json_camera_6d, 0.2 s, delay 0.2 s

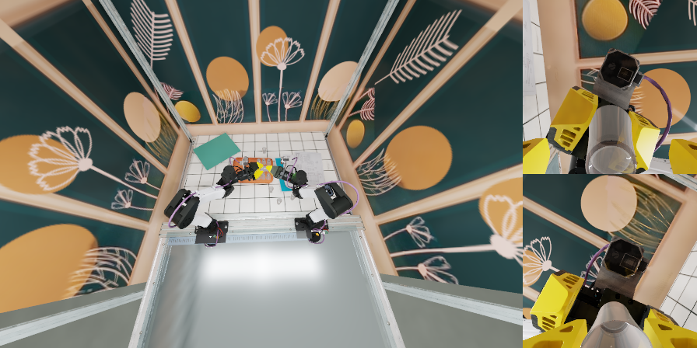R 38 -35 827, -91 -41 0, 0 0 100, 31. L -2 -28 826, 93 -33 14, -2 -42 -91, 68. Camera 946, -2 -49 -87
{"right": {"position": [0.038, -0.035, 0.827], "rotation": [0.406, -0.914, -0.002, 0.002, -0.001, 1.000], "gripper": 0.031}, "left": {"position": [-0.002, -0.028, 0.826], "rotation": [-0.361, -0.843, 0.399, -0.016, -0.422, -0.906], "gripper": 0.068}}

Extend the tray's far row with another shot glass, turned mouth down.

{"right": {"position": [0.038, -0.035, 0.827], "rotation": [0.406, -0.914, -0.002, 0.001, -0.001, 1.000], "gripper": 0.018}, "left": {"position": [-0.002, -0.029, 0.826], "rotation": [-0.361, -0.844, 0.397, -0.017, -0.420, -0.907], "gripper": 0.029}}
